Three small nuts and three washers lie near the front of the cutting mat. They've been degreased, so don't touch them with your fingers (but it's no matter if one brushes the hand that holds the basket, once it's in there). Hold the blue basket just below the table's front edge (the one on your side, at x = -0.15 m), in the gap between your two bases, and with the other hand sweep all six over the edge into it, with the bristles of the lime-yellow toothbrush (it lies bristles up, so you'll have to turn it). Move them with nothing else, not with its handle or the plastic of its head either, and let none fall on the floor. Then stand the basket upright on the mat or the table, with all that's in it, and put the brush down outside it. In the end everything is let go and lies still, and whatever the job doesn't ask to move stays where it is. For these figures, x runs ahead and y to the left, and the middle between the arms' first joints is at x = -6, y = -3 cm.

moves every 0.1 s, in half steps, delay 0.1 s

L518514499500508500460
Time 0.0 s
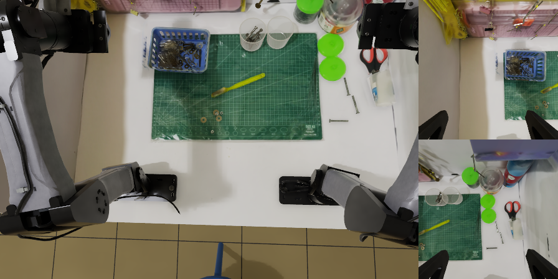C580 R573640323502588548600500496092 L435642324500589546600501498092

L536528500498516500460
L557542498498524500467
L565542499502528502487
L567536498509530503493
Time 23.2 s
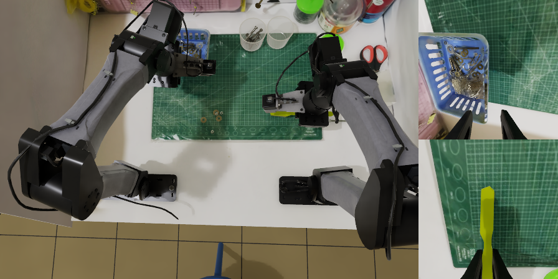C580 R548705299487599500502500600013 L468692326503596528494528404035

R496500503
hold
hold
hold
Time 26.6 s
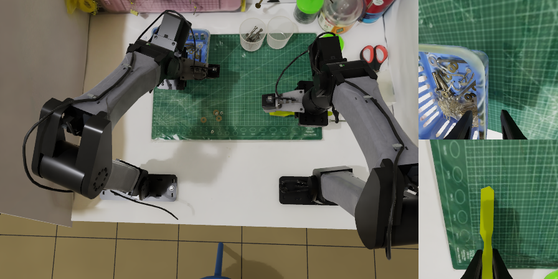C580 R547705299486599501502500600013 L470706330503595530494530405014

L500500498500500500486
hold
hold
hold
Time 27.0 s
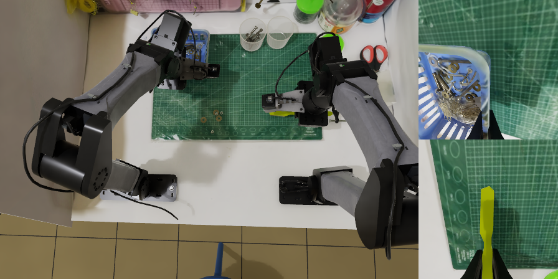C580 R547705299486599501502500600013 L470706330502595530494530405004

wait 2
L499476494
L499454492
L502434475
L505414460
L515418447506498499497
L521432437508498497497
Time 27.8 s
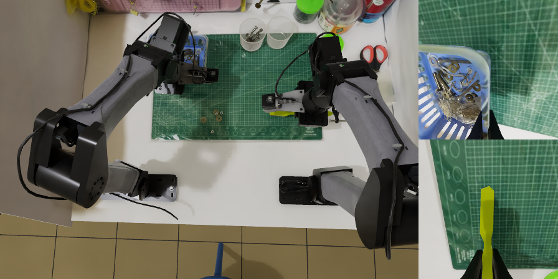C580 R547705299486599501502500600013 L470701323502596527493527404004

L520452427508494499497
L511474415504492499497
L506484410502490502497
L505484414502490502497
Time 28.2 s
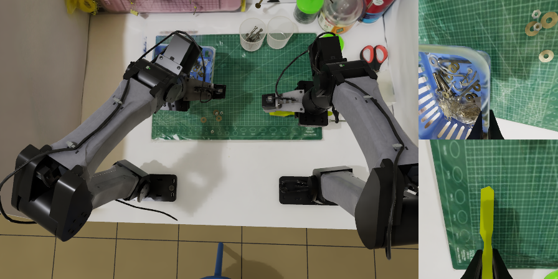C580 R547705299486599501502500600013 L474697310503596528493528404004

L506482418504488499497
L506482420506488499497
L504484418506486499497
L503484416506486501497
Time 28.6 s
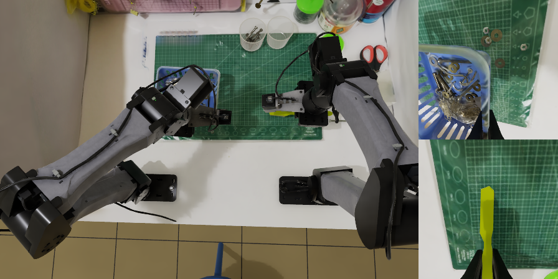C580 R547705299486599501502500600013 L478697295503596528493528404003

L502486420504484501497
L503486422506482501497
L501488423506480501497
L501490425506482501497
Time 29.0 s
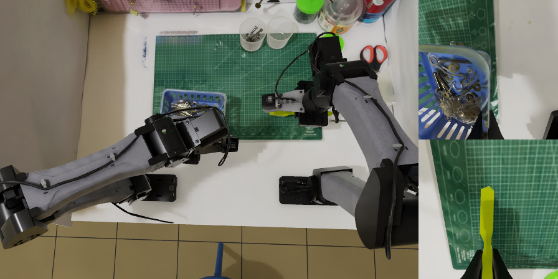C580 R547705299486599501502500600013 L481697280503596528492528404003

L503490426506480499497
L504490428506480499497
L508490432508480501497
R492500501 L512488433508480501497
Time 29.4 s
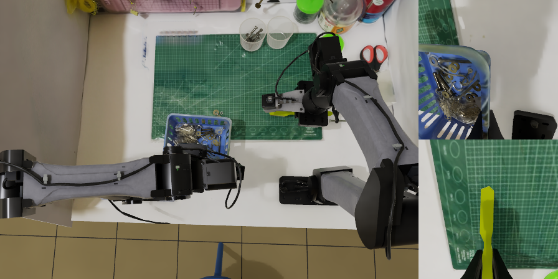C580 R547705299486599501502500600013 L484698266502596527492527404003

R484500503502498498490 L521482435508482499497
R475498507 L529474434509482492497
R467498510 L532474429506484491497
R468498514504500497490 L526476426507486493497
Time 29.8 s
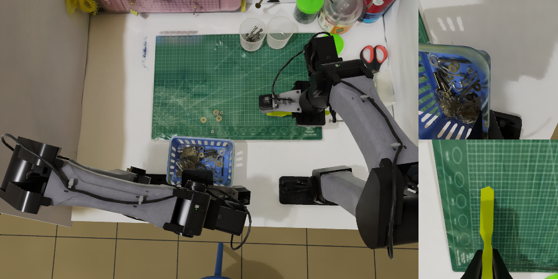C580 R544705300486599500499499600013 L487699252500596528494528404003

R468500514 L521478425505486495497
R468500514 L517480422504488497497
R468500514503502495490 L512480421502488498497
R468500516503502495490 L506480420502490500497
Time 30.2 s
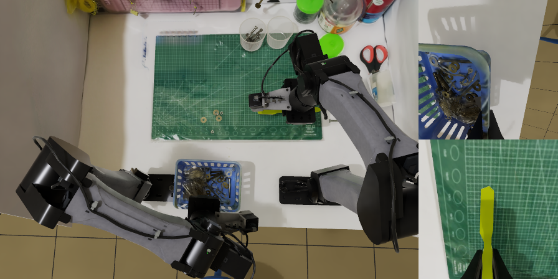C580 R538705301486599501496499600013 L491699239502595530496530405003

R468500516505502495490 L502482418502490500497
R468500516505504495490 L498482417502490502497
R468500516505504495490 L495482416502490502497
R468498516505504495490 L494482418503490504497
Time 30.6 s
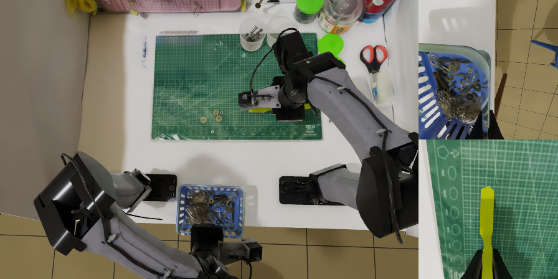C580 R533705303487599501494498600013 L493700224503595530497530405003

R468500516505504495490 L494482420503492504497
R466500516505502495490 L492482422505492505497
R468500516505502495490 L491482424505494505497
R468500516505502495490 L491488424505494505497
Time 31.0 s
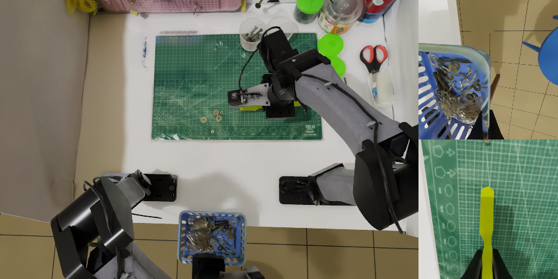C580 R527705304488599502492497600013 L494701209504596528499529404003

R469500518505504495490 L489494429505494505497
R466500516505502495490 L489518449507494507497
R466500516505502495490 L488540468507496507497
R466500516505502495490 L488560490507496505497
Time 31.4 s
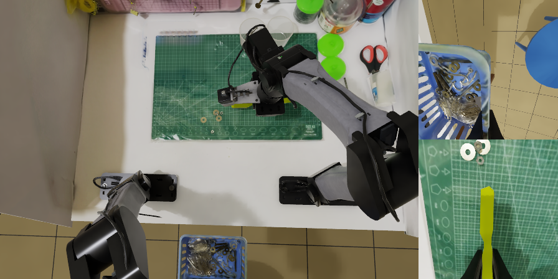C580 R522704306489599503490496599013 L493705198502595530500530405003

R466500516505502495490 L495572493
R466502516505502495490 L496580499
R468502514505502495490 L496586499
R468504514505502495490 L499588496
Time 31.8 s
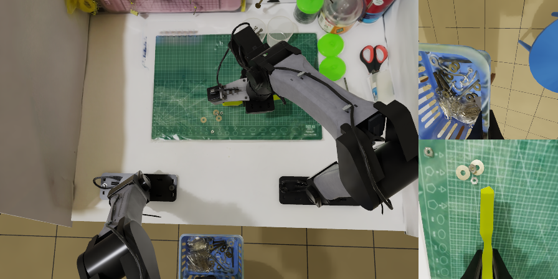C580 R516704308490599503489496599013 L492718199501595532501532405003

R470508511505504495490 L501588494
R472508511506504497490 L501582496
R479508510506504497490 L501558494
R483508509504504497490 L500536512
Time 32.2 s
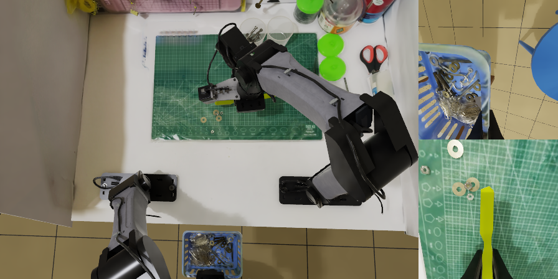C580 R512705309490599503488496599013 L492731199501595532501532405003

R485510509504504497490 L498520525
R485512507504504497490 L494514538
R489510504504504497490 L499502529
R491508506506504497490 L506492521
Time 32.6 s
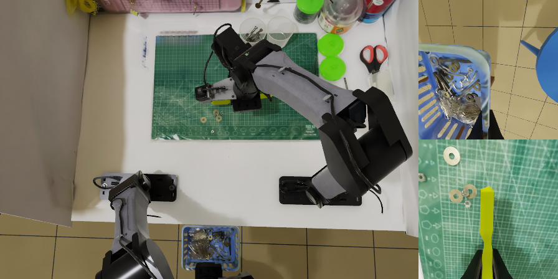C580 R510707309491600503488496599013 L491736203500595532502532405003

R491506506506504497490 L507484515
R493506505506502497490 L505480519
R493508505 L505474519
R493508505 L509472517498506498497
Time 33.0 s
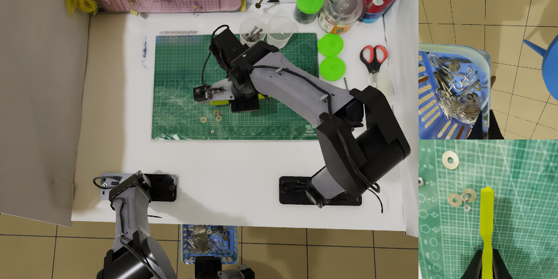C580 R509707309491599504488495599013 L490737206499595532502532405003

R492510503 L509472517498506498497
R492508503 L509474515498506500497
R494506503 L508476511
R497506505 L507478505500506498497
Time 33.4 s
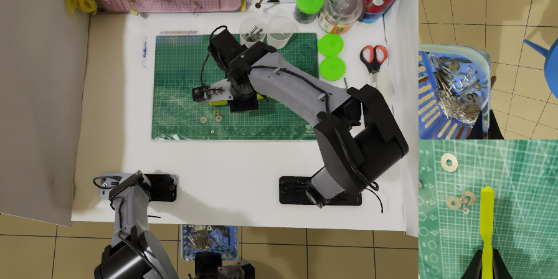C580 R509708309491599504488495599013 L491736208499595531502531405003

R497504505 L507478503500506498497
R498504502 L505478503
R498504502 L505480503
R498504502 L501486508
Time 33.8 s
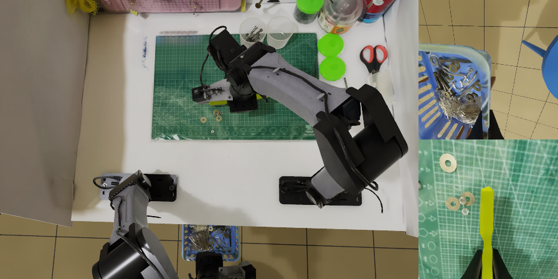C580 R508708309491599505488494599013 L492734207501596529501529404003

R500504502 L498494511506502501497
L496498513507500503497
L498498513507500503497
L499498508
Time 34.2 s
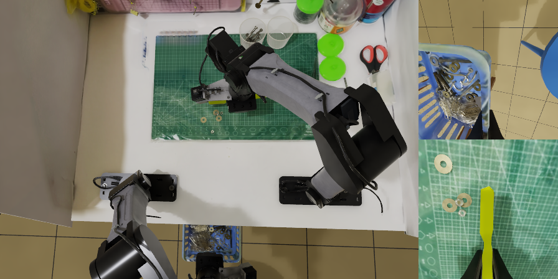C580 R508708310492599506489493599013 L491733208501596530500530404003

L501500506
L500500500
hold
L501502496
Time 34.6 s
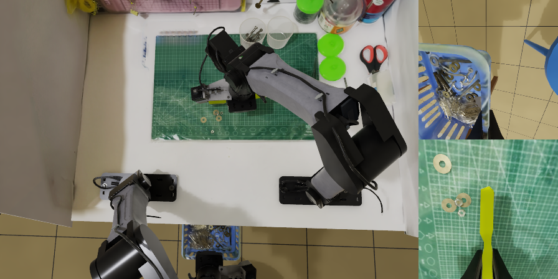C580 R508708310492599506489493599013 L491733209500595531500531405003

L503502495
L503502495
L503502495
L501502496
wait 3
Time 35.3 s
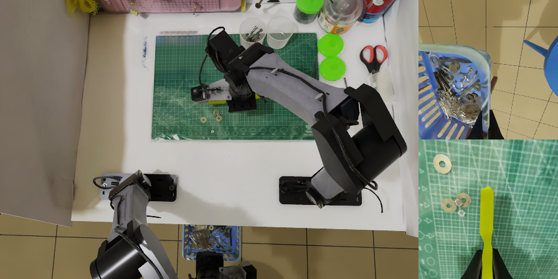C580 R508708310492599506489493599013 L492733208501595531500531405003

R500510498
R500518500500500502490
R503520491
R507518484
R510510474
R509502468
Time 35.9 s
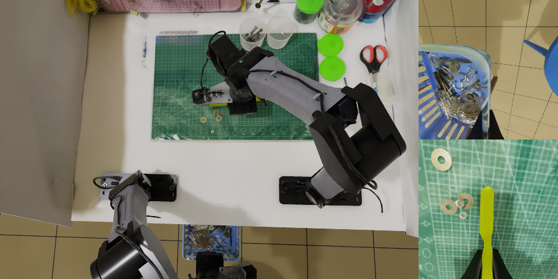C580 R509711309492599506489493599013 L491733208500595531500531405003

R511500457
R511500449
R511498449498504500490
R511498449498506500490
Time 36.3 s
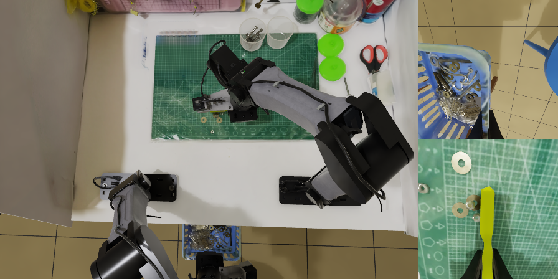C580 R509711303490599507488492599013 L491733208500595531500531405003

R512498455498508500490
R511496461500508500490
R511496470500508500490
R510496474500506500490
